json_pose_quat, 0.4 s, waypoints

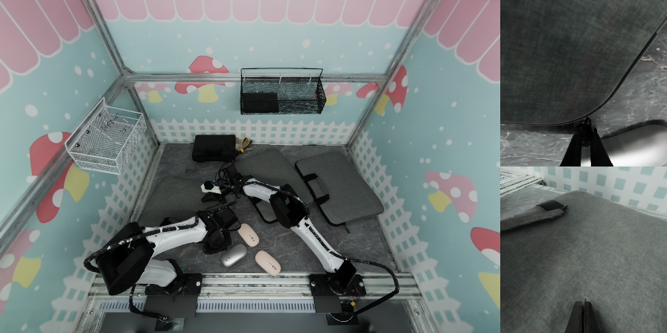R 346 236 36, -31 88 -36, 93 36 7, 0. L 130 137 22, 0 -14 -99, 25 -96 13, 9. Camera -141 42 896, 63 -2 -78, 0 -100 2
{"right": {"position": [0.346, 0.236, 0.036], "rotation": [0.450, -0.450, -0.690, -0.344], "gripper": 0.000}, "left": {"position": [0.130, 0.137, 0.022], "rotation": [0.068, 0.989, 0.127, -0.008], "gripper": 0.009}}

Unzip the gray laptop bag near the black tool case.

{"right": {"position": [0.344, 0.229, 0.007], "rotation": [0.439, -0.474, -0.692, -0.324]}, "left": {"position": [0.125, 0.174, 0.019], "rotation": [0.013, 0.998, 0.057, 0.000], "gripper": 0.004}}
